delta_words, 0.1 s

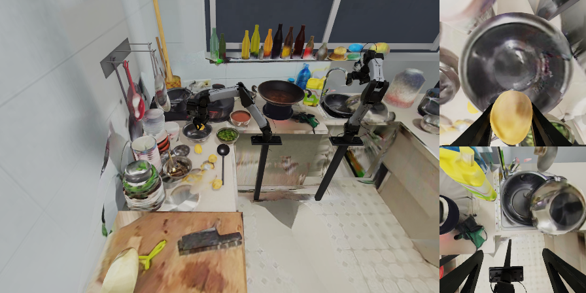R 934 710 1436, 2 89 45, 100 0 -4, 92. L -138 906 1198, -16 98 11, 55 -1 84, 53. Camera 1019, 0 67 74, 100 1 0

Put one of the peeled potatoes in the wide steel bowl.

R right 0 tipaway 0 L right 5 down 64 away 5 tipnear 2 cw 2 tipright 4 close 40
